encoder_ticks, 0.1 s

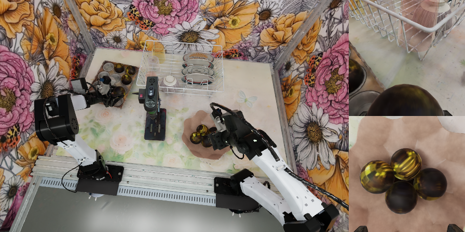R joints 33 50 45 -56 -1 0, 182 -186 152, 41 28 -87, 54 -84 -1, 69. L joints 21 99 44 5 59 43, 382 297 97, 62 -68 -40, -73 -68 3, 57. Camera -133 -23 895, 46 3 -89, 10 -99 2
2424,2612,2564,1410,2042,2052,69,2282,3169,2549,2101,2720,2543,57

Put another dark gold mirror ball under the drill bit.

2418,2622,2558,1398,2041,2046,70,2284,3159,2553,2114,2721,2547,55
